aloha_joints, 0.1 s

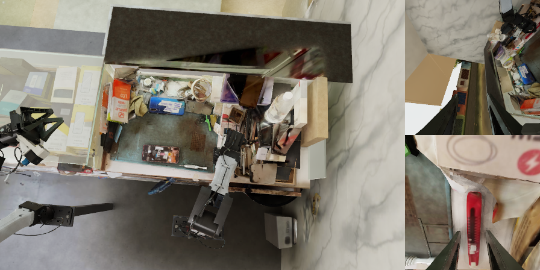R joints -18 100 54 -35 -3 -18, 303 -395 16, 16 0 -99, 1 -100 0, 44. L joints -11 68 72 -7 50 80, 312 117 443, 48 -88 -3, -20 -8 -98, 50. Camera 138 -314 1186, 21 2 -98, 8 -100 0
[-0.195, 1.182, 1.252, -0.116, 0.876, 1.392, 0.54, -0.307, 1.742, 0.937, -0.615, -0.049, -0.312, 0.47]

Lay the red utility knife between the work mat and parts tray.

[-0.195, 1.182, 1.252, -0.116, 0.876, 1.392, 0.55, -0.299, 1.716, 1.002, -0.749, -0.044, -0.313, 0.47]
